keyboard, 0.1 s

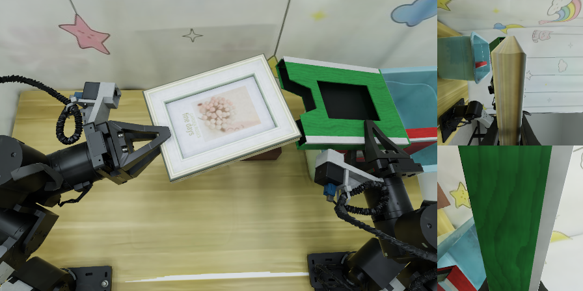R 252 461 182, -14 7 99, 32 -94 11, 26. L -65 413 151, 93 -3 35, -3 -100 -1, 20. Camera 721, 3 95 32, 100 -3 0

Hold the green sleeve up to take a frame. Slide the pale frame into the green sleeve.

R> a1 r3 w1 x26 L> x20
